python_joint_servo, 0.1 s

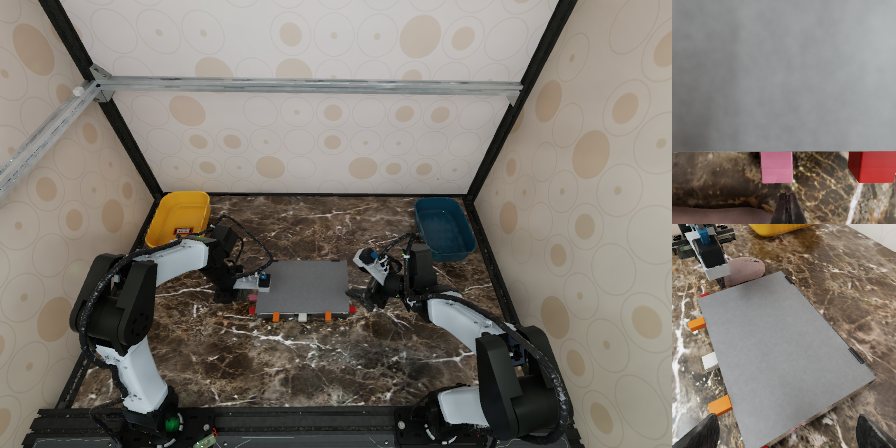R joints 12 78 35 2 -43 -30, 305 -124 135, 40 78 -48, 89 -46 -1, 81. L joints -13 107 65 -45 15 77, 315 189 26, 0 -26 -97, -100 0 0, 2. Camera -129 -50 875, 65 -2 -76, -1 -100 2
right.servo_j([0.211, 1.360, 0.616, 0.027, -0.746, -0.529])
right.gripper.move(0.081)
left.servo_j([-0.227, 1.863, 1.133, -0.783, 0.256, 1.337])
left.gripper.move(0.002)

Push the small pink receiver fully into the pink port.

right.gripper.move(0.082)
left.servo_j([-0.253, 1.875, 1.132, -0.757, 0.227, 1.308])
